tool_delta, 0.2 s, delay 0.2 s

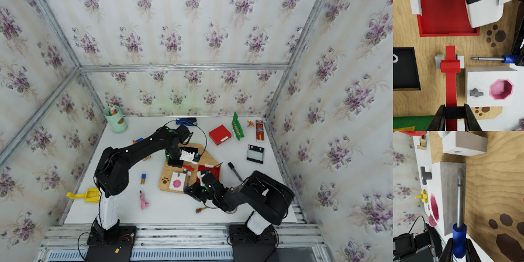R -45 843 311, -80 54 26, 54 84 -9, 13. L -82 780 426, 17 99 -3, -15 -1 -99, 22. Camera 887, 0 77 64, 100 0 0

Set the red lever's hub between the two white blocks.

R500500500500500500487 L499497504501499500478
